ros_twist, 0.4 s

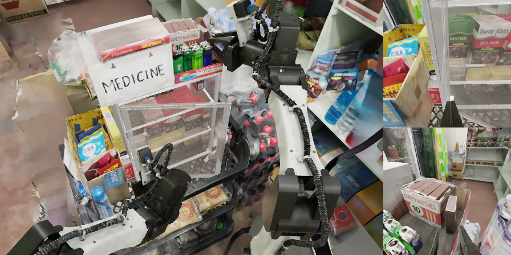R 449 -253 438, 86 50 -11, 50 -86 -1, 25. L 325 -15 158, 95 13 -27, 13 -99 -2, 0. Camera -127 -4 855, 60 -20 -77, -30 -95 1

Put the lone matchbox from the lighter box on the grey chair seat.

right_twist: {linear: {x: 0.026, y: 0.016, z: -0.002}, angular: {x: 0.00, y: 0.00, z: 0.01}}
right_gripper: {position: 0.024}
left_twist: {linear: {x: 0.000, y: 0.000, z: 0.000}, angular: {x: 0.00, y: 0.00, z: 0.00}}
left_gripper: {position: 0.000}
